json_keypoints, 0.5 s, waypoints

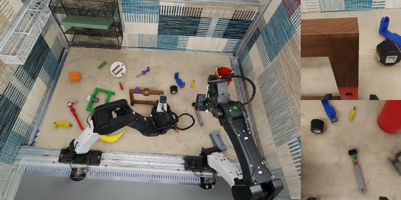R 239 -266 225, 62 1 -79, 1 -100 -1, 62. L 306 -77 61, 96 0 -26, -1 -100 -2, 37. Camera -184 -28 946, 49 1 -87, 6 -100 2
{"right": {"points": [165.2, -267.4, 319.1, 239.1, -225.2, 225.1, 239.6, -306.9, 224.4]}, "left": {"points": [190.3, -77.0, 92.2, 305.8, -106.1, 59.8, 306.4, -48.7, 61.2]}}

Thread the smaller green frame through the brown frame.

{"right": {"points": [164.9, -267.4, 318.9, 238.8, -224.7, 224.9, 239.4, -307.4, 224.2]}, "left": {"points": [172.2, -75.6, 109.3, 288.4, -104.4, 79.2, 288.1, -46.2, 78.5]}}
